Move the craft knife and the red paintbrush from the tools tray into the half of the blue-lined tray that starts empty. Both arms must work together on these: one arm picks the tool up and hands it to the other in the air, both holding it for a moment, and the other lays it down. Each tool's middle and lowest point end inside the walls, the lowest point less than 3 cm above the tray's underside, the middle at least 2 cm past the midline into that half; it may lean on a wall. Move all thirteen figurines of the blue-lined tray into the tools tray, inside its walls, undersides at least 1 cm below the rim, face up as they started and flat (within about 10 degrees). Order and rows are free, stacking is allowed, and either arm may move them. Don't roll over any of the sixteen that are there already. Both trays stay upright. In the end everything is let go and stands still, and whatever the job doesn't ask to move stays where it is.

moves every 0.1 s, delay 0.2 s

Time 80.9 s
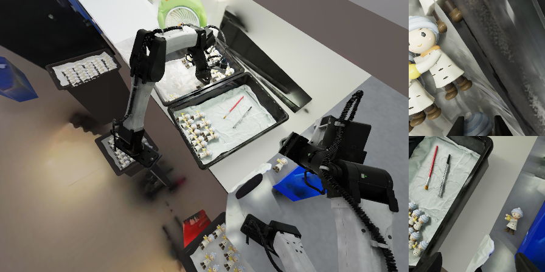C564 R567628298503580559585529457070 L505670402530594486494487401029

hold
hold
hold
hold
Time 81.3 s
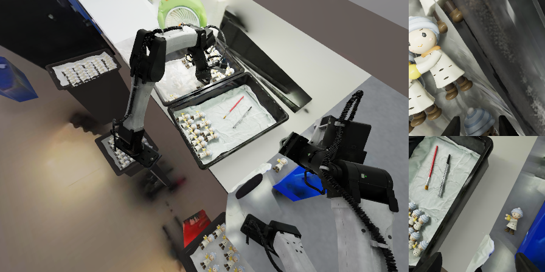C564 R567628298503580559585529457070 L505670402530594486494487401037

L498487501
L496476501
L492457499501501501507
L487443495502502501507
L484440484503503503505
L483441475504503504500
L490458464502504507500
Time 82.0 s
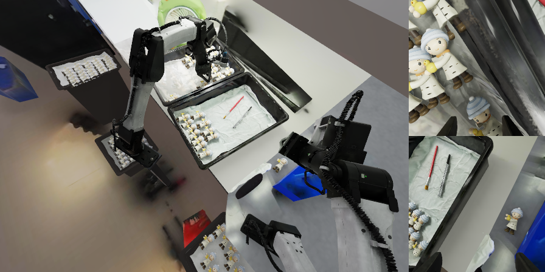C564 R567628298503580559585529457070 L505660402531594488493489401043

L497475458501504510500
L505494452499504512500
L505506451497502513500
L503510454497500514500
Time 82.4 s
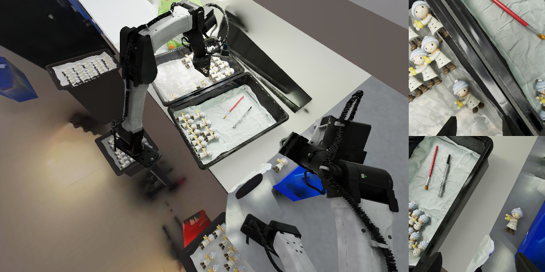C564 R567628298503580559585529457070 L505646393530595490489493401043

L502509458499499513500
L503508459500499512500
L502507459500499511500
L503507460502498510500
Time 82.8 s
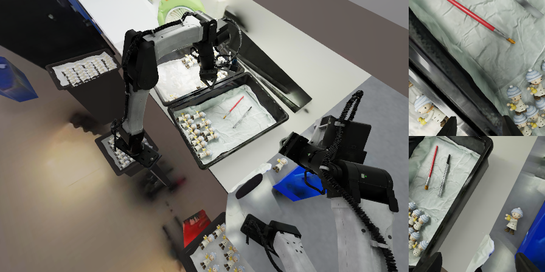C564 R567628298503580559585529457070 L510649377519597485485488402043

L502508461502498509500
L502509462503498507500
L504509464504498506500
L505511465505498505500
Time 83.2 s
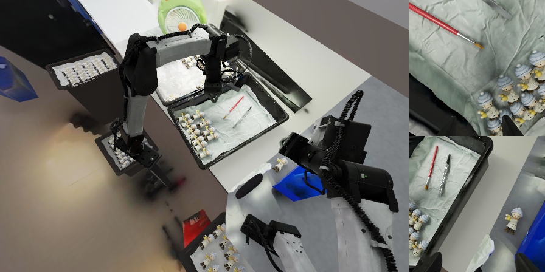C564 R567628298503580559585529457070 L512652362510598482483484403043

L506512466505498505500
L507515466505498505500
L508515469505498505500
L505511481505498503500
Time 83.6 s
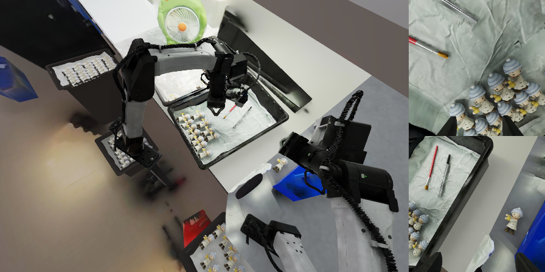C564 R567628298503580559585529457070 L514656348504598482482483403043

L505510485505498503500
L503511488505497503500
L503512487505498503500
L502512487505499504500
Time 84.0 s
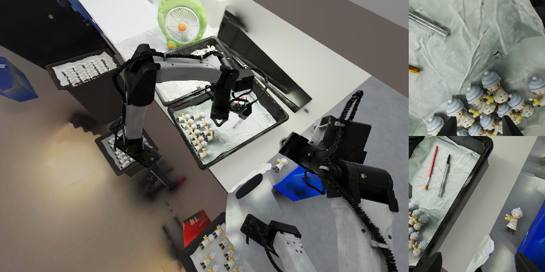C564 R567628298503580559585529457070 L516659338502599483481484403043

L501513492504499503500
L500515497504498503500
L499517500504498503500
L499516500504498503500
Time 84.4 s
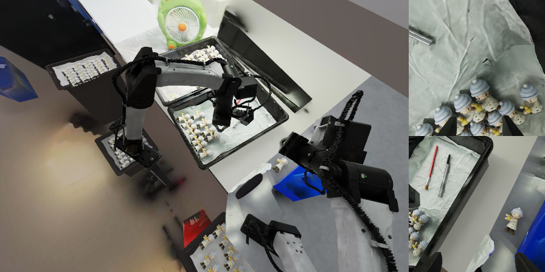C564 R567628298503580559585529457070 L517660333501599484481484403043

L500516500504499503500
L500517500504499503500
L499517500504499503500
L498515501504500504500
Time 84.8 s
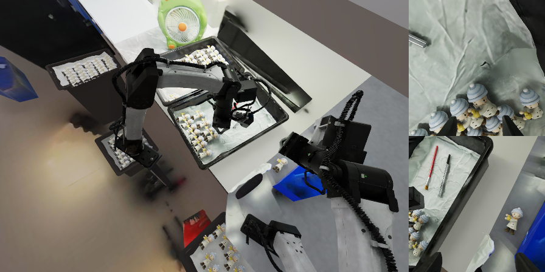C564 R567628298503580559585529457070 L518663332501599484482485403043

L498513503503500504500
L499511504503499503500
L499511504503499503500
L498511504503499504500
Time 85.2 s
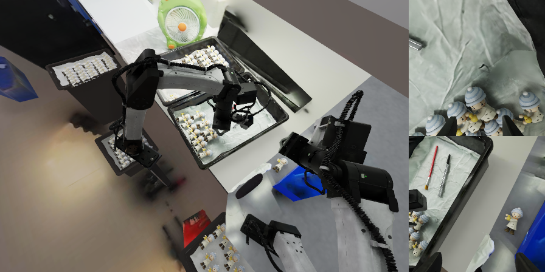C564 R567628298503580559585529457070 L518664331501599484482485403043

L498511504503500504500
L498511504503500504500
L498509502502500503500
L499504501
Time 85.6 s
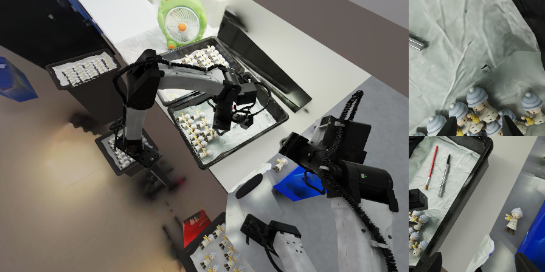C564 R567628298503580559585529457070 L518665332500599486482486403043

hold
hold
hold
hold
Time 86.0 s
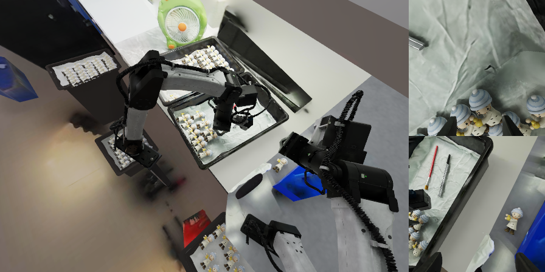C564 R567628298503580559585529457070 L518666332498599487483487402043

L499506499
L498512498
L499518497
L501519497
L503514498
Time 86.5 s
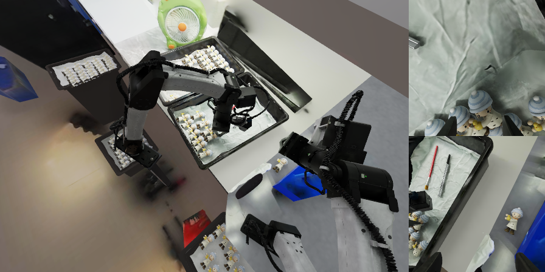C564 R567628298503580559585529457070 L516669332497599487483487402043

L504512499
L504510500
L503510499
L502510499
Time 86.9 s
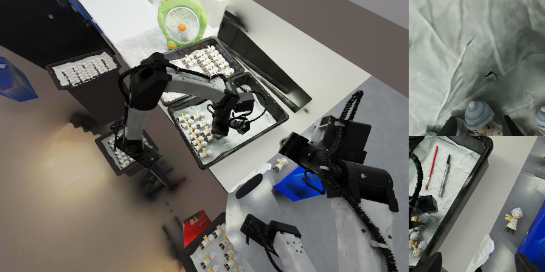C564 R567628298503580559585529457070 L516673331497599487483487402043

L502507499
L500505500
L497504501
L495503501
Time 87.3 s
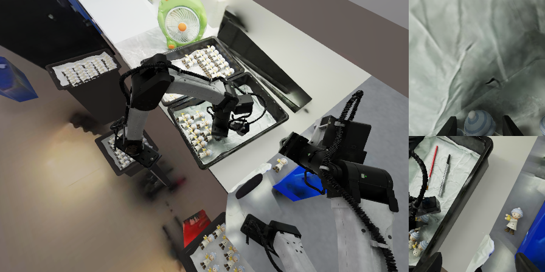C564 R567628298503580559585529457070 L516676331497599487483487402043

L498500501
L501497502
L502495502
L501495502
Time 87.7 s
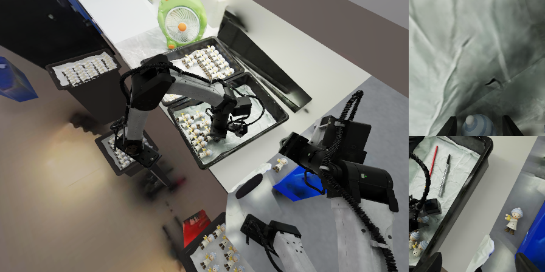C564 R567628298503580559585529457070 L515678330496599487483487402043

L501495502
L501495502
L501495501
L501495500
L501495500
L502495500
L502496500
L501497500
hold
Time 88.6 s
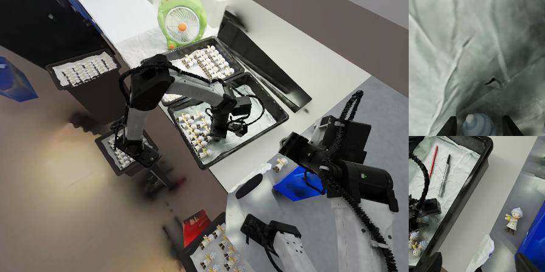C564 R567628298503580559585529457070 L515678330497599487483487402043

hold
L501500500500500500472
L501500500500500500472
L500500500500500500484
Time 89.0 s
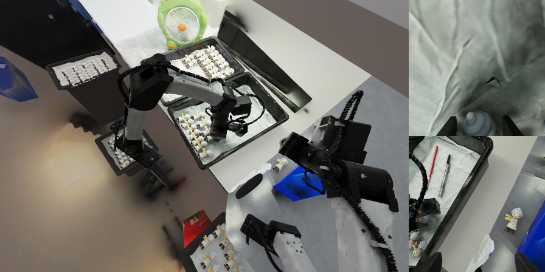C564 R567628298503580559585529457070 L515677330498599487483487402037

L500500500500500500486
L500500500500500500486
L500500500500500500486
L506495499
L512491497
L512477499
L508467500
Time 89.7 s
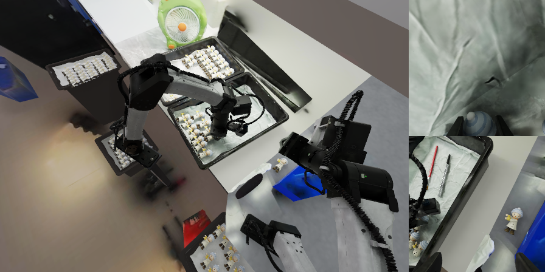C564 R567628298503580559585529457070 L515677331498599488483488402029

L497458506499500504490
L490449514499500506490
L482445523499499505490
L475446531499499505490
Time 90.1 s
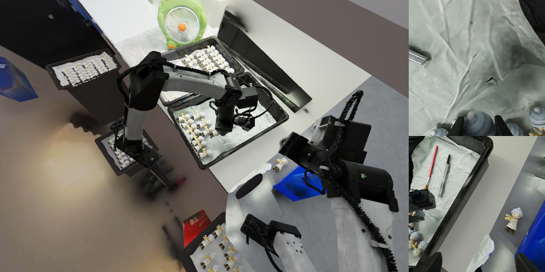C564 R567628298503580559585529457070 L521666332502599489482489402029

L466459532498499507490
L464468530498499506490
L463479530498500506490
L465484532499501505490
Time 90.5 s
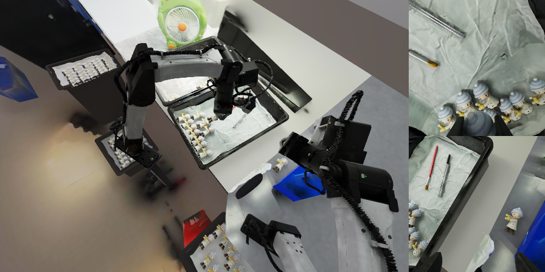C564 R567628298503580559585529457070 L517652343503599489486489402029

L468488534500498503490
L471490536501495502490
L471492536501493501490
L471494536501492501490
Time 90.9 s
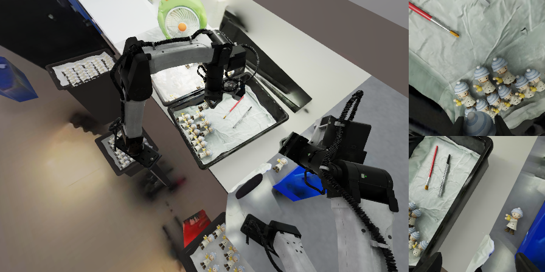C564 R567628298503580559585529457070 L508648354501599487491487401029

L471497536501492501490
L471499536500492502490
L472501536500492502490
L474502537501493501490
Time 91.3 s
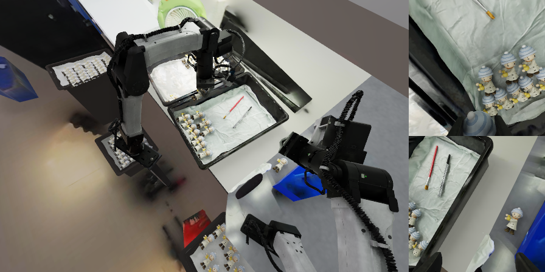C564 R567628298503580559585529457070 L501647367504599489502489401029

L476504537501492501490
L478506539501491501490
L480510541501490501490
L482516543501490501490
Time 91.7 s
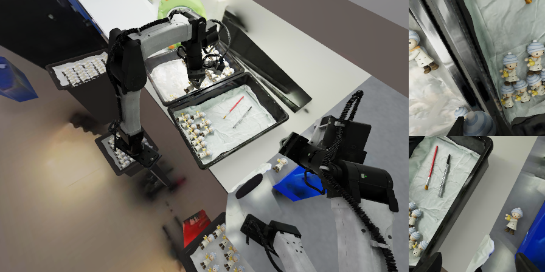C564 R567628298503580559585529457070 L492647379506599490514489402029

L486529538499491502490
L491538533498492503490
L499542521497494503490
L504543511497494503490
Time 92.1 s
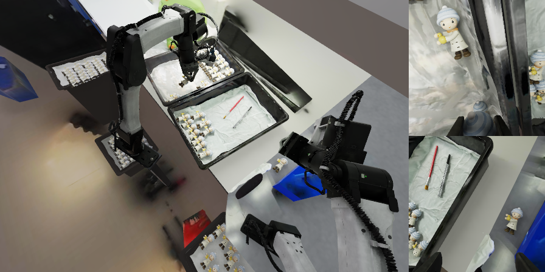C564 R567628298503580559585529457070 L485650390507599491526490404029

L505541504496494503490
L503533502497495503490
L503530502497496503490
L502529501497497503490
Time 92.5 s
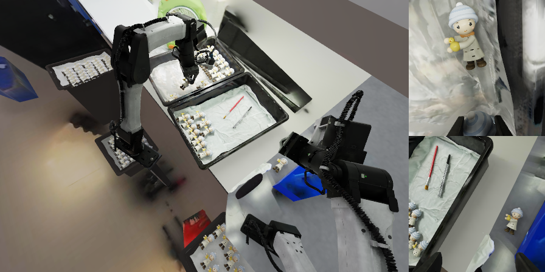C564 R567628298503580559585529457070 L485658393507599490530489405029

L502529500497497503490
L502529498497498503490
L502528498497498503490
L502526498497498503490
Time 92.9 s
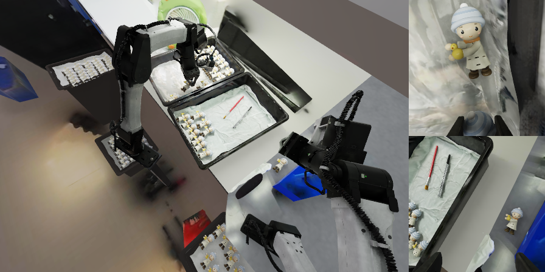C564 R567628298503580559585529457070 L486662394507599491532489406029

L502526498497498503490
L502526497496498503490
L502524497496499503490
L501521497496499503490
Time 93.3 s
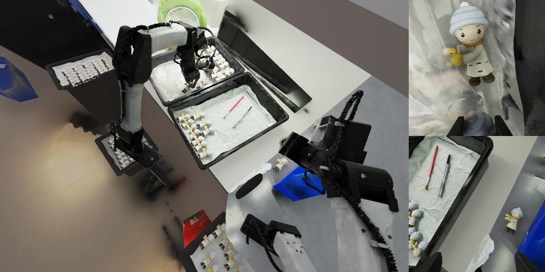C564 R567628298503580559585529457070 L486665394507599491533489406029

L501518497496499503490
L501517496496499503490
L500517496496499503490
L500517496496499503490
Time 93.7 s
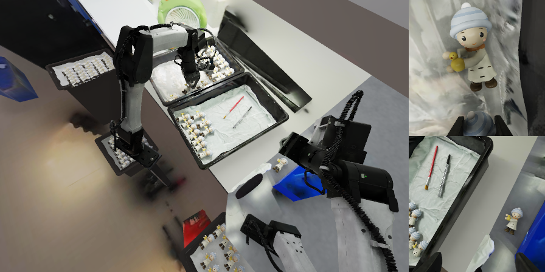C564 R567628298503580559585529457070 L486667394507599491533489406029

L500515496497499503490
L500509497
L500503499
hold
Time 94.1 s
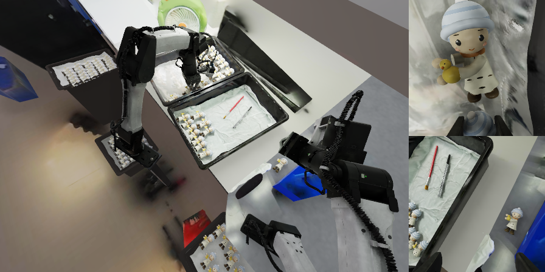C564 R567628298503580559585529457070 L486671393505599488533487407029

hold
hold
L499499500500500500514
L499499500500500500508
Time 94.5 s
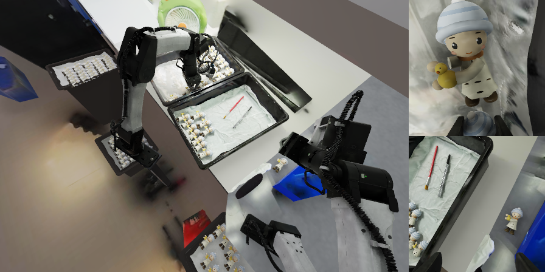C564 R567628298503580559585529457070 L486671393505599488534487407028

L499499500500500500505
hold
hold
hold
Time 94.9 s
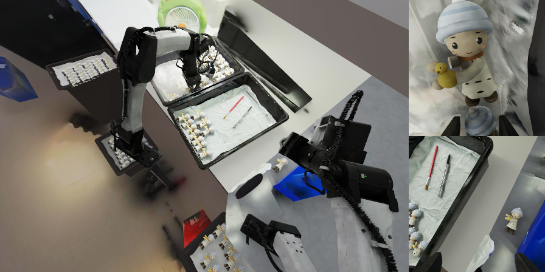C564 R567628298503580559585529457070 L486671393505599488534487407036

hold
L499488501
L498476501
L494457502502503500509
L490440503504507500509
L489434494506511500505
L489431484507513500500
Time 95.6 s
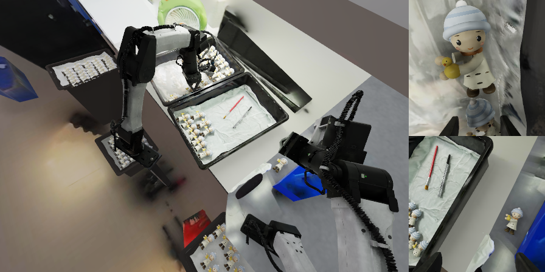C564 R567628298503580559585529457070 L487667394504599488533488407042

L497446470509516501500
L506462463510517501500
L516483456509517501500
L518497458507515501500
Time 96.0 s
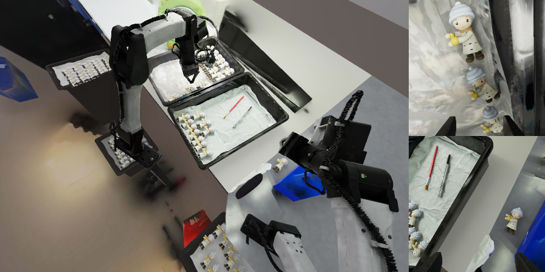C564 R567628298503580559585529457070 L485652391503600496524495403044

L521502466509513499500
L523502472511511497500
L525500472512510496500
L527499473512509495500
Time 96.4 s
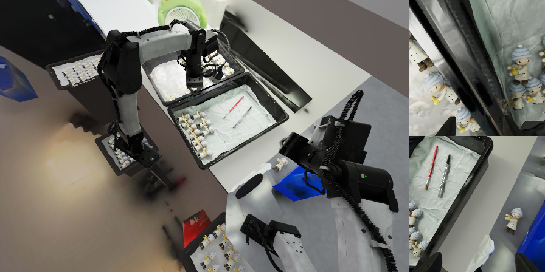C564 R567628298503580559585529457070 L490653374498600498506498400044

L527500473511507495500
L526501472510505494500
L524501471510504494500
L523499469509504494500
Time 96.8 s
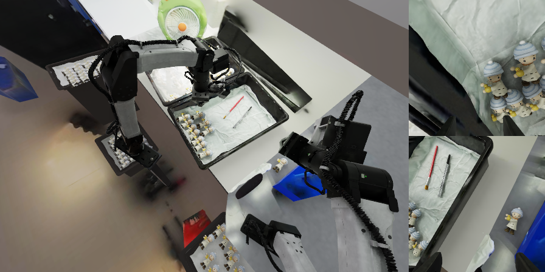C564 R567628298503580559585529457070 L497657362498600505493505400044

L523498469510505494500
L523497469509505494500
L517495481508503494500
L515494484507502494500
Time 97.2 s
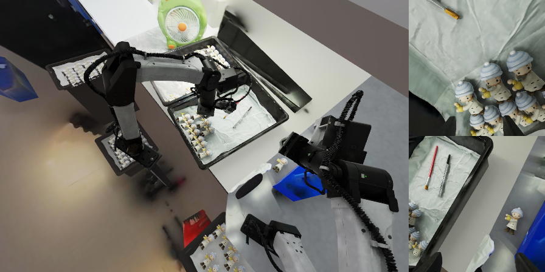C564 R567628298503580559585529457070 L503661349498599511484510402044

L514494486507501494500
L513495484506501494500
L513494486505502495500
L511497492504501495500
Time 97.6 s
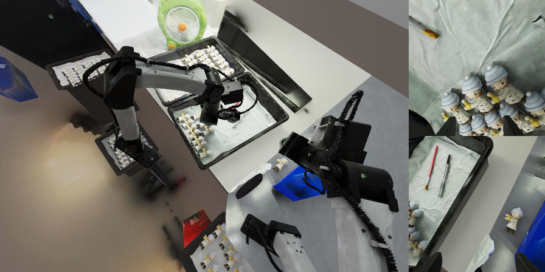C564 R567628298503580559585529457070 L506663342500599515479515403044

L509500496504500495500
L509502497504500496500
L508503496503500496500
L509503497503501496500
